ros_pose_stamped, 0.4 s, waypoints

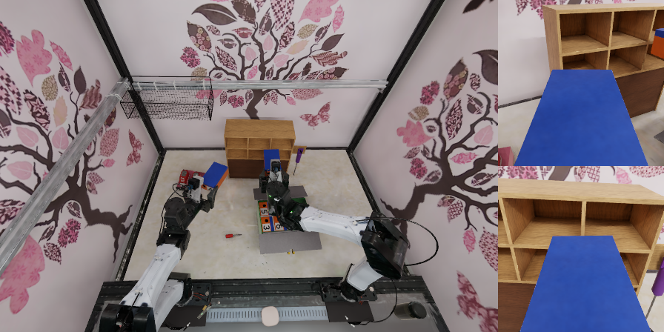R 385 -37 256, 99 -3 -12, -3 -100 5, 64. L 328 217 238, 90 -43 -9, -43 -90 0, 64. Camera -112 77 890, 64 -2 -77, -2 -100 1
right_pose: {position: {x: 0.3848, y: -0.0373, z: 0.2559}, orientation: {x: 0.747, y: 0.007, z: 0.664, w: 0.029}}
right_gripper: {position: 0.0639}
left_pose: {position: {x: 0.3283, y: 0.2171, z: 0.2380}, orientation: {x: 0.719, y: -0.164, z: 0.659, w: 0.148}}
left_gripper: {position: 0.0641}

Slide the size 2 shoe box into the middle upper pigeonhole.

right_pose: {position: {x: 0.4036, y: 0.0261, z: 0.2664}, orientation: {x: 0.740, y: -0.007, z: 0.673, w: 0.013}}
right_gripper: {position: 0.0594}
left_pose: {position: {x: 0.3282, y: 0.2169, z: 0.2378}, orientation: {x: 0.719, y: -0.163, z: 0.659, w: 0.149}}
left_gripper: {position: 0.0595}
